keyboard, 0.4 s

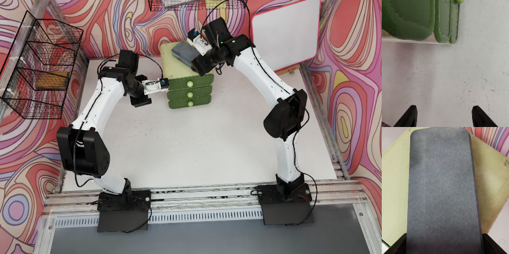R 24 684 652, -41 77 49, 70 -8 71, 71. L -186 747 545, 20 90 38, 19 34 -92, 59. Camera 933, -2 88 47, 100 2 0

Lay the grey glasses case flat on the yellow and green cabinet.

R> a3 s3 q1 z24 L> x1
